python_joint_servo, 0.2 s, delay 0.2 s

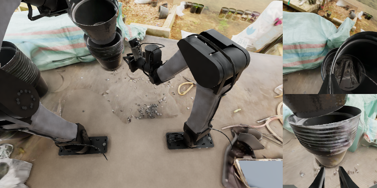R joints 27 107 43 53 -19 -4, 408 40 132, 68 71 -19, 72 -70 -2, 26. L joints 6 89 101 -45 10 -9, 448 253 345, 83 -7 -55, 5 -98 21, 3. Camera -85 -7 555, 52 -4 -85, -5 -100 1
right.servo_j([0.465, 1.865, 0.750, 0.918, -0.331, -0.063])
right.gripper.move(0.026)
left.servo_j([0.109, 1.557, 1.762, -0.783, 0.175, -0.156])
left.gripper.move(0.003)

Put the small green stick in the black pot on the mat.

right.servo_j([0.344, 1.592, 0.510, 0.833, -0.395, -0.032])
left.servo_j([0.024, 1.501, 1.813, -0.810, 0.210, -0.209])
left.gripper.move(0.000)
